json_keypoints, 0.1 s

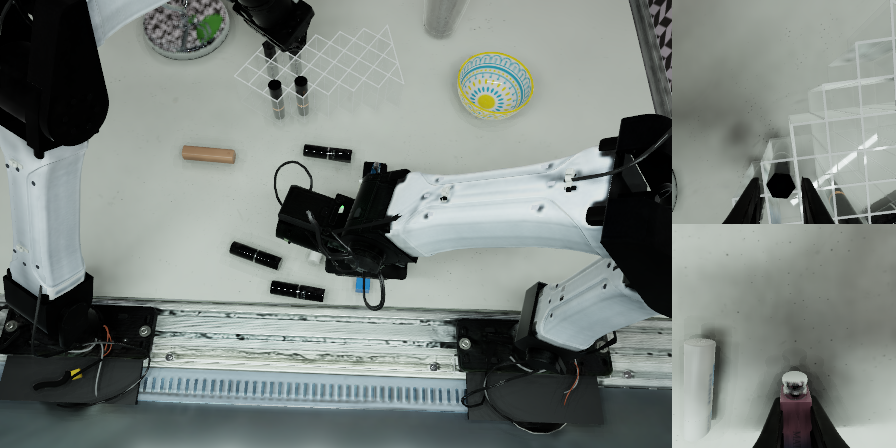R 117 -78 16, 26 -2 -97, -6 -100 1, 18. L 435 41 90, 28 -23 -93, -64 -77 0, 30. Camera -118 -41 699, 38 1 -92, 4 -100 1
{"right": {"points": [86.3, -75.9, 132.0, 118.1, -59.3, 15.9, 115.8, -97.5, 16.1]}, "left": {"points": [401.4, 69.0, 201.5, 419.2, 21.5, 89.9, 451.2, 60.4, 89.9]}}

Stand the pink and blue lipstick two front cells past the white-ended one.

{"right": {"points": [102.1, -83.8, 164.1, 129.7, -70.9, 47.4, 127.4, -95.1, 46.7]}, "left": {"points": [361.4, 71.4, 236.8, 387.8, 15.9, 130.1, 423.9, 58.3, 131.5]}}
